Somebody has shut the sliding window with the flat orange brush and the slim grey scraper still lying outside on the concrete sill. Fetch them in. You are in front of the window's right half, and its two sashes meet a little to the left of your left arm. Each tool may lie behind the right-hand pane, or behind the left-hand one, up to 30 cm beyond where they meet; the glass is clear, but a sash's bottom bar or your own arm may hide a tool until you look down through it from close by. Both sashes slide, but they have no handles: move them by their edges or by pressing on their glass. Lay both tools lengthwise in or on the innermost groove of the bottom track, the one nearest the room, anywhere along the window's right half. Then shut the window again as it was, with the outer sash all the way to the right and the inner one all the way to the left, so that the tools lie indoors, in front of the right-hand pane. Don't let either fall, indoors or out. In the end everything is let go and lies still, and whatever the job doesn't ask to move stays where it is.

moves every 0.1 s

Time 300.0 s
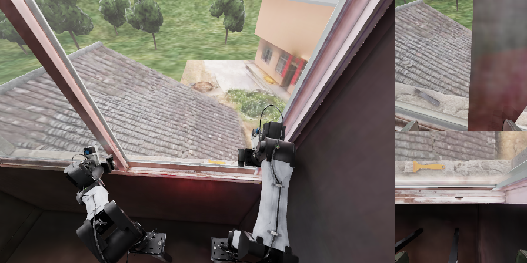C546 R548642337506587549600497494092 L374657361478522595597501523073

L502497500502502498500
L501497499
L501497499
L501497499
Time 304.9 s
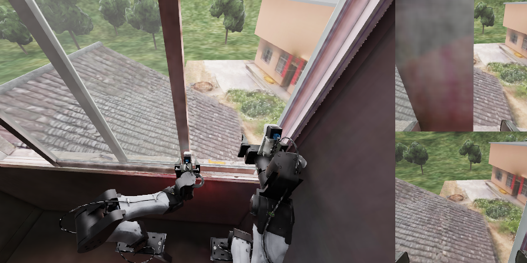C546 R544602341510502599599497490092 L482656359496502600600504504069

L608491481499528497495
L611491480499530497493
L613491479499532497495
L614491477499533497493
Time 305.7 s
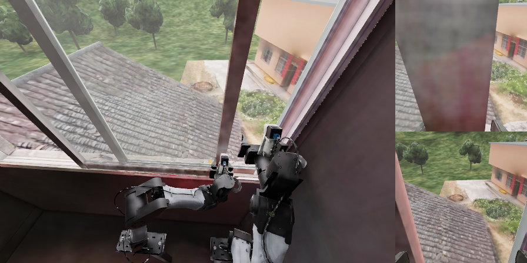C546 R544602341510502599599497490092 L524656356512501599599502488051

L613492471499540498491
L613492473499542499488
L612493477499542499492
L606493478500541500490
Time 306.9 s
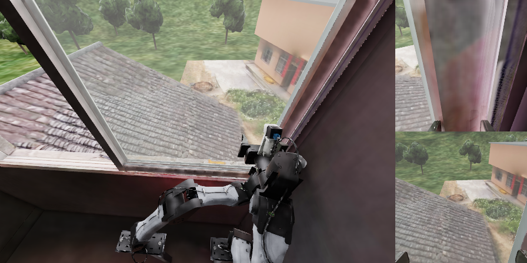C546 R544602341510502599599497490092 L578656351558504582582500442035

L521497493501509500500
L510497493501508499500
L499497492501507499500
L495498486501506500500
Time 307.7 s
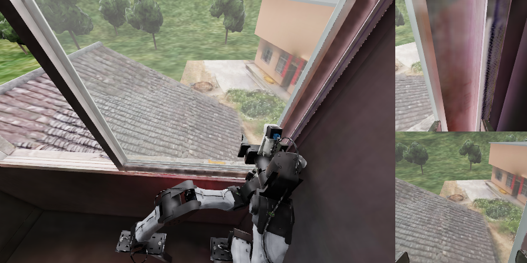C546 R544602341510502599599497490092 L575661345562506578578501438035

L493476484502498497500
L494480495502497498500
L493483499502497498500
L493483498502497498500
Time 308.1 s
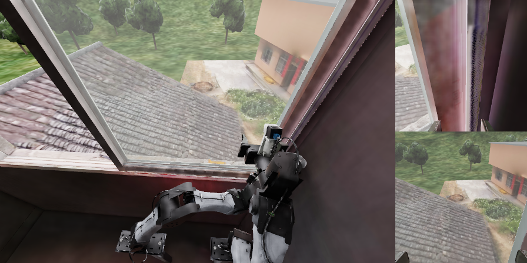C546 R544602341510502599599497490092 L575660342563505578578501437035

L494483498502497498500
L495483499502497498500
L497488500
L499494499
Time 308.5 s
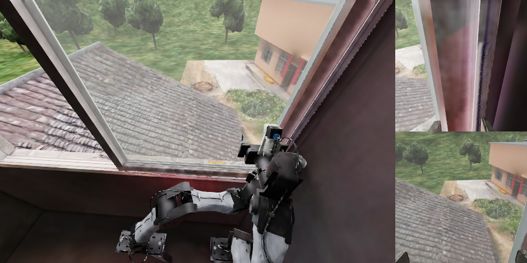C546 R544602341510502599599497490092 L573656343560503580580501440035

L501499498
L502499498
L502499498
L502499499
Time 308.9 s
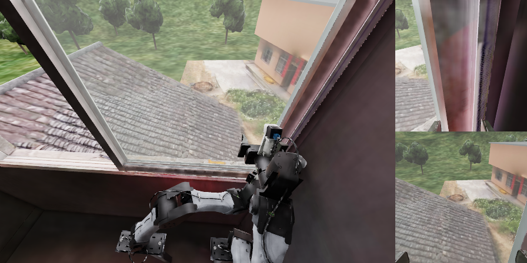C546 R544602341510502599599497490092 L573656342560503580580501440035

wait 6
L489499500498500499500
L477500500496499498500
L453502502492497498500
L437504505489495496500
L426508509487492496500
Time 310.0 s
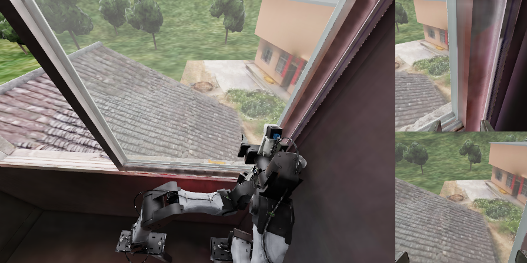C546 R544602341510502599599497490092 L559654340558506581581496442035

L420514515485490497500
R501511501 L418521518483488498500
R503522503 L418523519483487498500
R505542505 L419524518482486497500
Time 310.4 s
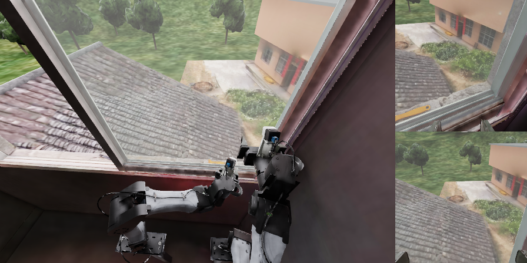C546 R544607342510501600599497490092 L532656345548519586588488453035

R507554507 L419526517482486497500
R509566508 L421527515482486497500
R509569509 L422528513483486497500
R509571508 L423528511483486497500
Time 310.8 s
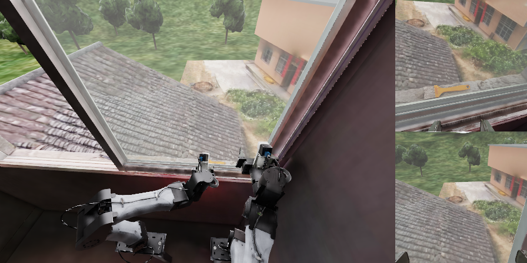C546 R547625345510500599599497490092 L507660349536531588593482469035

R509571508 L422529509483486497500
R507563507 L422528507483485496500
R506556506498498501500 L423528504483486496500
R505541504 L425528502484486495500
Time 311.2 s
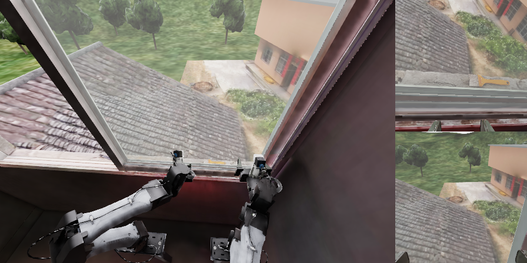C546 R550648348510499600599497490092 L475664353518544588597475493035

R504534504497499501500 L426528500484487495500
R503522509497499502500 L427528497484488495500
R504512514 L428527496483489495500
R503507516 L430526494483490494500
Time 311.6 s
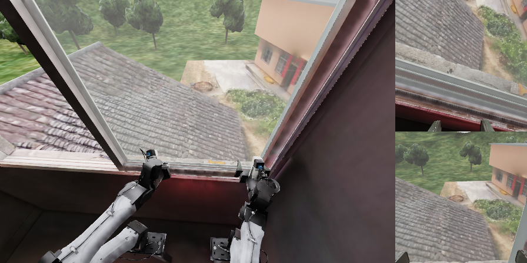C546 R552654351509501600600497491092 L446668353502555584594469518035

R503506516 L433525493484492493500
R501502514 L436522493485494492500
R502500512 L438517495487496491495
R502497511 L440510499489497490495
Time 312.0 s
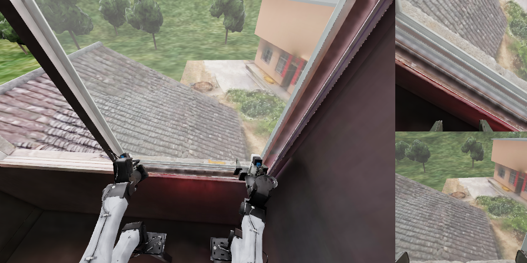C546 R552657354508503600600498492092 L421673349490566575586468540033

R503496511 L440505503490497490500
R502494510 L439505505491497490500
R502493509 L436505507492496490500
R502491507 L434505511493495490500
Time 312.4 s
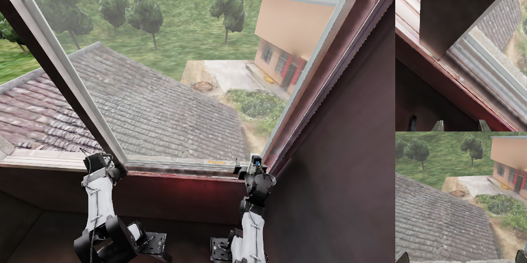C546 R552659356509505600600498491092 L396675349488576564576466555031

R501489506 L432507513493493491500
R500489506 L431511518492491491500
R500489506 L431513522492489492500
R500489506 L433518530491487493500
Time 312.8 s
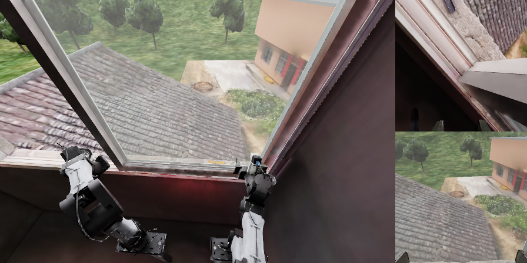C546 R552659356509504599600498491092 L369677356488583555566465567031

R500489506 L435522534490485494500
R500489506 L440528540490483496500
R500489506 L445532545490481498500
R500489506 L455537551490480499500
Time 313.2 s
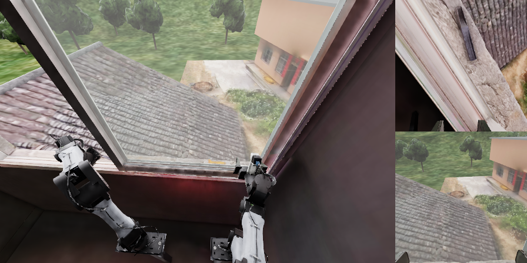C546 R552659356509504599600498491092 L348683372481587546555470578031

R500489506 L465540557490480501500
R500489506 L475540553491482502500
R500489506 L481540546491482502500
R500489506 L485534533492484502500
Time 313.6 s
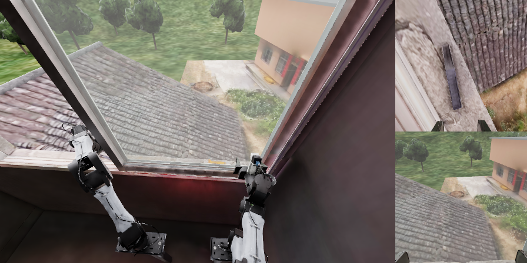C546 R552659356509504599600498491092 L342691392473588538546477586031

R500489506 L487530525494487502500
R500489506 L490524510495490501500
R500489506 L492520500496492500500
R500489506 L495519494496494499500
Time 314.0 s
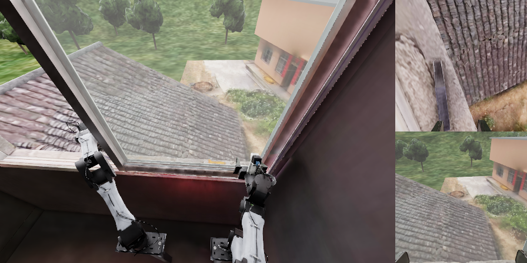C546 R552659356509504599600498491092 L339693397468588535540479589031

R500489506 L497519495496496498500
R500489506 L498519496496497498500
R500489506 L498519496496497498500
R500489506 L499517496496498498500
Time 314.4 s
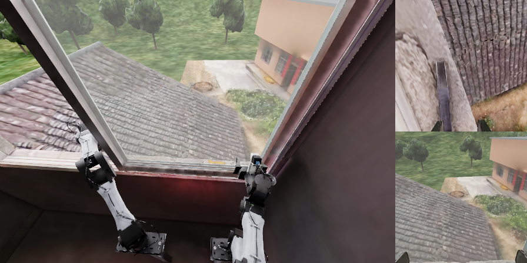C546 R552659356509504599600498491092 L339696396468589533538481590031

R500489506 L499512497497499498500
R500489506 L499504499
R500489506
R500489506 L499498500
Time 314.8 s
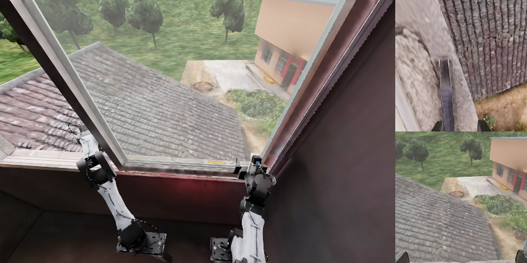C546 R552659356509504599600498491092 L339698396469590531537482591031

R500489506
R500489506
R500489506
R500489506 L499511499500500502500
R500489506 L497523499499500503500
R500489506 L501533493496500500500
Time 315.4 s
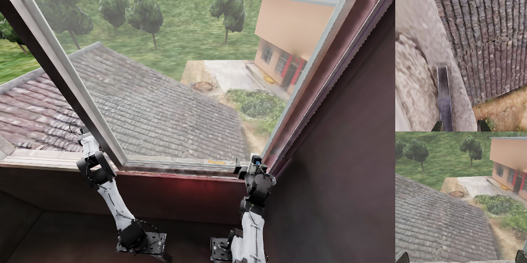C546 R552659356509504599600498491092 L338701397466589532537481591031

R500490506 L504532490494500498500
R500489506 L504528492494500498500
R500489506 L504529493494500498500
R500489506 L504526493495500497500
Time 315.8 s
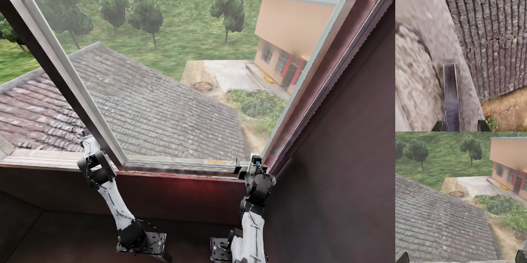C546 R552659356509504599600498491092 L338706395467590529536484592031

R500489506 L504522494496500498500
R500489506 L504516495497501498500
R500489506 L503514495497501498500
R500489506 L503514495497500498500
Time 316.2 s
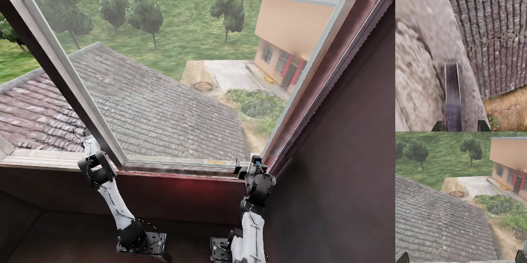C546 R552659356509504599600498491092 L338708395467590528536485592031

R500489506 L504513495
R500489506 L503511496
R500489506 L503510496
R500489506 L503510496
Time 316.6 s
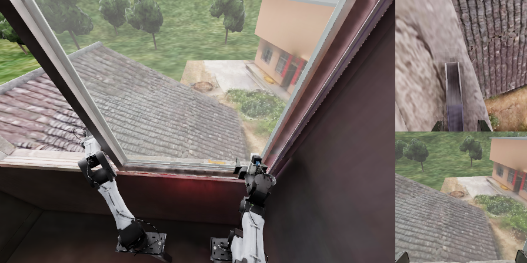C546 R552659356509504599600498491092 L338709395468591527536485592031

R500489506 L503509496
R500489506 L502507496
R500489506 L501504498
R500490506
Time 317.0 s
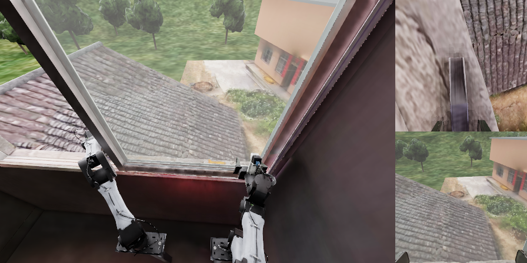C546 R552659356509504599600498491092 L339711394469592526536486592031

R500489506
R500489506
R500489506 L500502499500500500470
R500489506 L501505499500500500470
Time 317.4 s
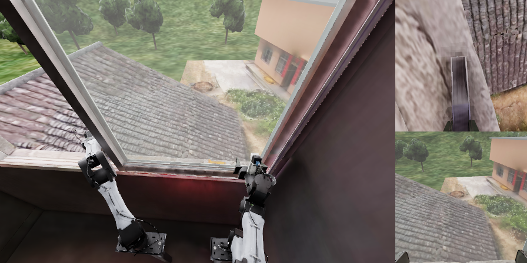C546 R552659356509504599600498491092 L339711394469592525536487592014

R500489506 L501505500500501500487
R500489506 L501506499499501500487
R500489506 L501506499499500500487
R500489506 L500506499
R500489506 L499491501502500501490
R500489506 L498477503504500503490
R500489506 L497460505507501505490
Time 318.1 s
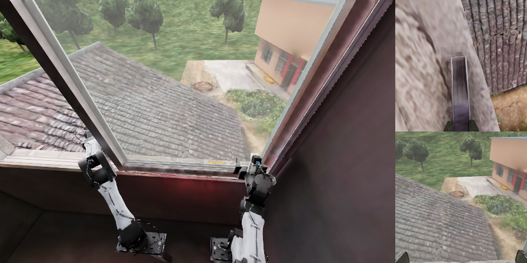C546 R552659356509504599600498491092 L339711394469592526536486592014

R500489506 L495443506509500507490
R500489506 L495427507512500509490
R500489506 L494413508514500511490
R500489506 L495426507512500509490
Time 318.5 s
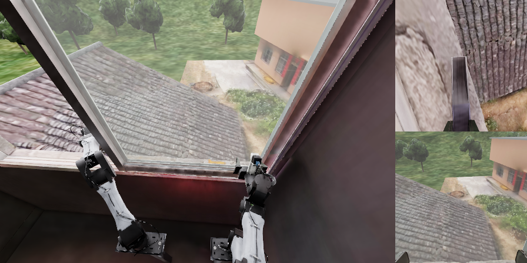C546 R552659356509504599600498491092 L338699395465588531537482591014

R500489506 L496446505509501507490
R500489506 L498465504506501504490
R500489506 L499471503505501504490
R500489506 L498470504505501504490
R500489506 L499471503505501504490
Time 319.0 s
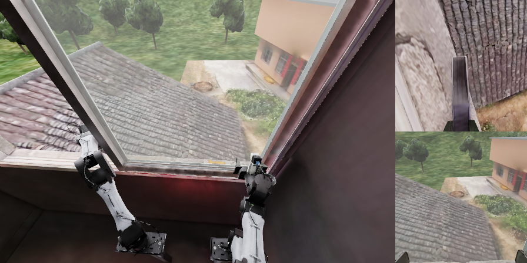C546 R552659356509504599600498491092 L338695395463587533537481591014

R500489506 L499472503505501503490
R500489506 L499475503505501503490
R500489506 L499484503503500502490
R500489506 L499495502
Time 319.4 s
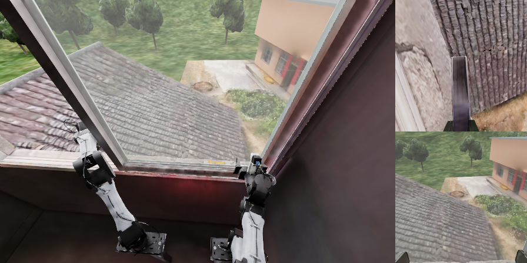C546 R552659356509504599600498491092 L337688396460584537538479590014

R500489506 L499501502
R500489506 L500502502
R500489506 L500502502
R500489506 L500502502
R500489506 L499502502
R500489506 L500502502
R500489506 L500504501
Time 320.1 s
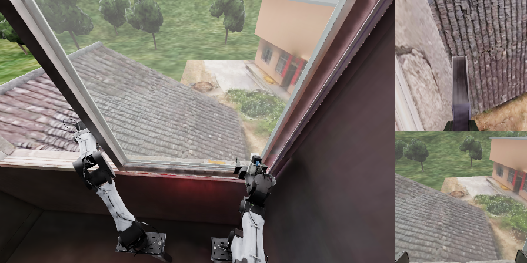C546 R552659356509504599600498491092 L337687396460583537538478590014

R500489506 L501506500
R500489506 L501506500
R500489506 L501506500
R500489506 L496506491499500498490
R500489506 L491506482499500496490
R500489506 L487505463499499495490
R500489506 L483504445498498495490
R500490506 L485496431499496497490
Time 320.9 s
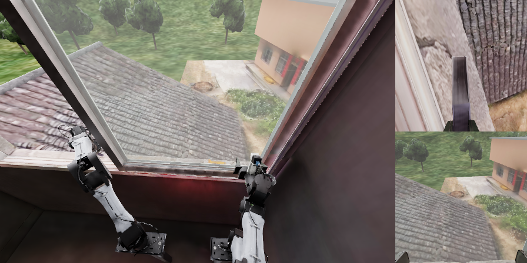C546 R552659356509504599600498491092 L333692385463587533534480592014

R500489506 L489483430501496500490
R500489507 L496478431502497502490
R500489508 L498481431502497503490
R499489508 L499489429501497502490
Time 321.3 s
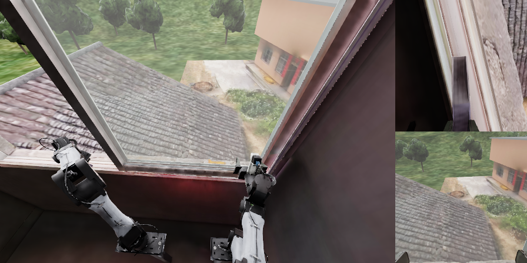C546 R552659356509504599600498491092 L330687362458585532528479594014

R498489509 L498494428501496501490
R496489509 L498495435501497501490
R494489509 L500495442501498501490
R491490509 L503495456501500501490
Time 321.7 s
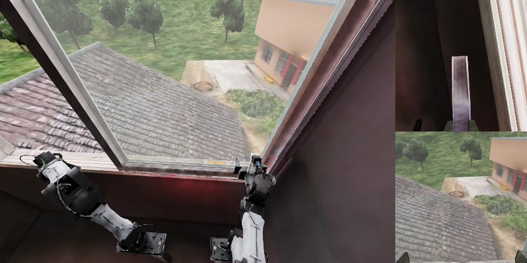C546 R552659356510504599600498491092 L328685341455585528521479595014

R489490509 L505496466501500501490
R488490509 L506498480
R500500500500500500500 L500500500500500500490
R500500500 L500500500
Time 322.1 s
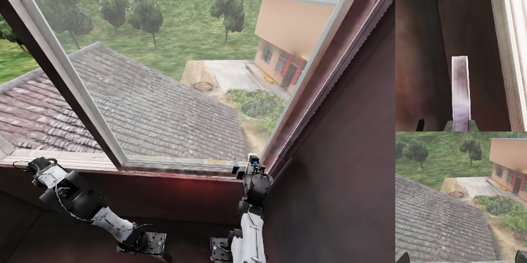C546 R550659357509504599600497491092 L328684336454584528520479596014

R507501500
R506501500 L500501498
R504502501 L500501498
R502501501 L500501498
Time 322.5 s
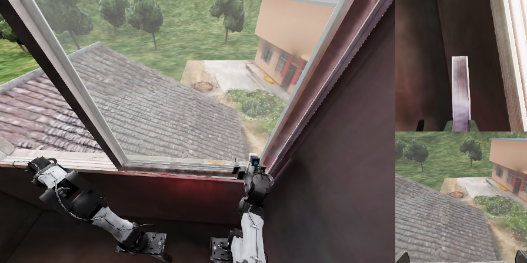C546 R551659357509503599600497491092 L328684336454584528520479596014

R502501501
R502501504500499501500 L493501499499500498490
R503501506 L485500499498500497490
R502500507 L469499500496501496490
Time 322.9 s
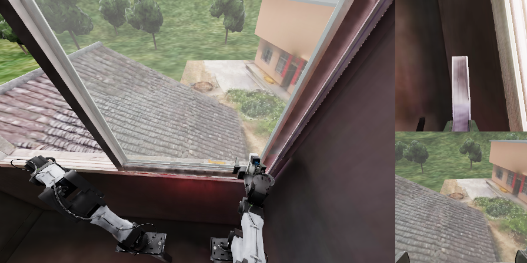C546 R551659357509502600600497491092 L326684337455585527520480596014

R502500510 L459500498495501494490
R500500510 L455500498495502495490
R499500510 L458500498495502495490
R498500509 L469499499497503497490
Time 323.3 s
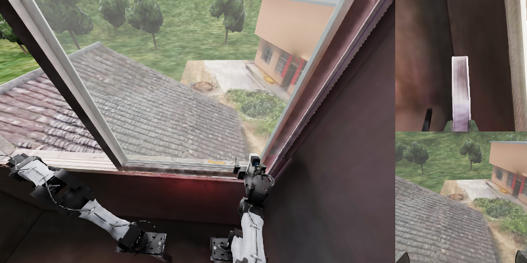C546 R551659357509502600600497491092 L313684336463591521518485597014

R496500509 L476499500498503499490
R493500510 L487500499
R491500510 L493502499
R488500510 L497503497
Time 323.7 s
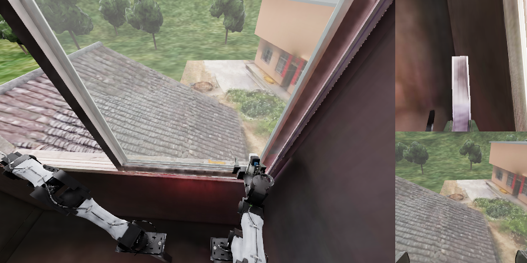C546 R551659357509501600600497491092 L308683337463591520520486597014

R487500510 L498504497
R487500510 L498504496
R487500510 L499505496
R487499510 L499504497
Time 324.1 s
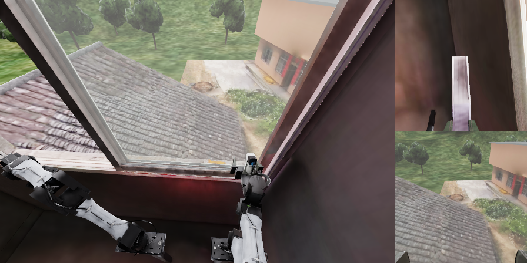C546 R548659357509501600599497491092 L307683336464591520520487597014

R487500510 L500503499
R487499510
R487500510
R487500510
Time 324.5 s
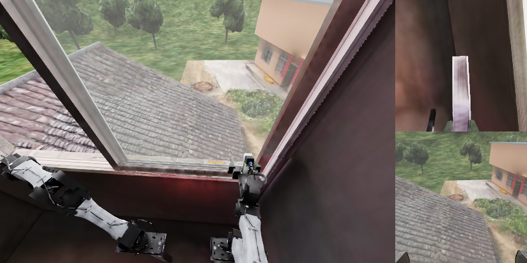C546 R545659357509501600599497491092 L307684336465591520520487597014

R487499510
R487499510
R487500510
R489499510
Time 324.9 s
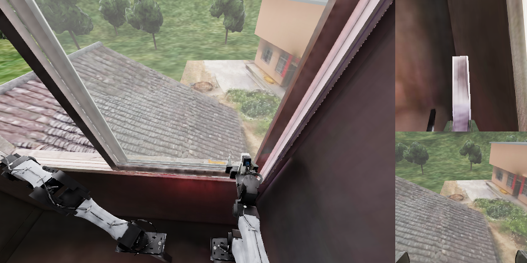C546 R543659357509501600599497491092 L307684336465591520520487597014

R490499510
R492499506
R493499502
R494499494
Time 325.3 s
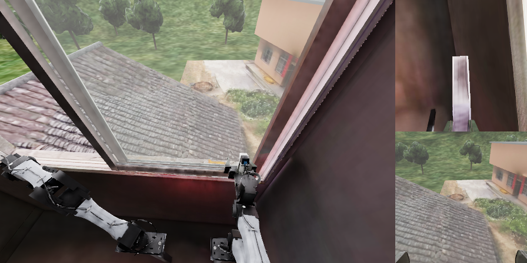C546 R541660357509503600600497491092 L307684336465591520520487597014

R496499487
R503493482
R510491480
R519497486499498501500
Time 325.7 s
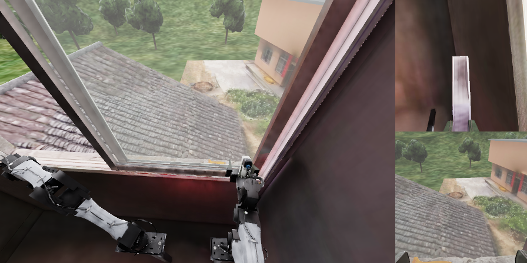C546 R542658353510503599599497490092 L307684336465591520520487597014

R522499492498495501500
R528499495497491501500
R531497497497487501500
R528490498498485500500
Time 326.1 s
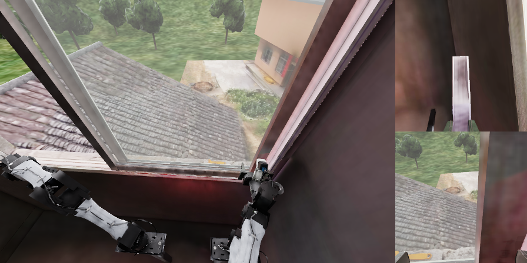C546 R557661349514508599599500486092 L307684336465591520520487597014

R520484499500484499500
R511482500502485497500
R508483501502487496500
R502485501502490496500
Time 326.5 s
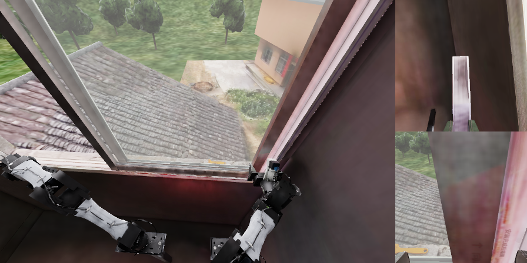C546 R566661348503511599600502497092 L307684336465591520520487597014

R499486501502493497500
R497487501502495497500
R499488502502497497500
R501489502502499498500
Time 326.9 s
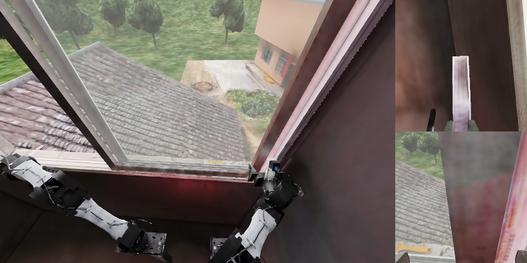C546 R565660348498510600600501501092 L307684336465591520520487597014

R502490502
R502492501
R501495501
R501497500
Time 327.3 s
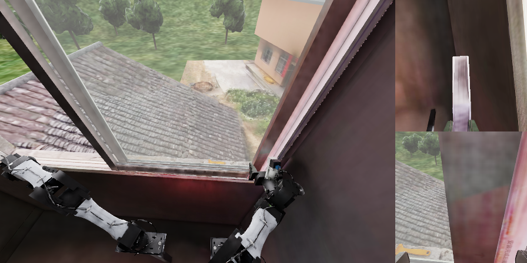C546 R565658349498509600600500502092 L307684336465591520520487597014

hold
hold
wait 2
R501499505500501499500
R501498509501503499500
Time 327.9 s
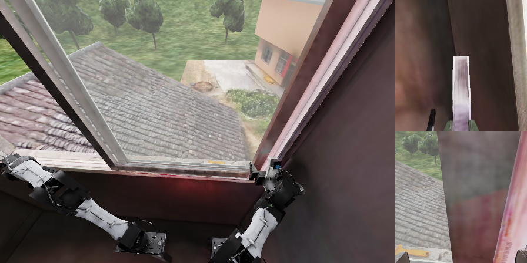C546 R565657349498508600600499502092 L307684336465591520520487597014

R502499514
R502501517
R501503515499502502500
R499502512499501502500
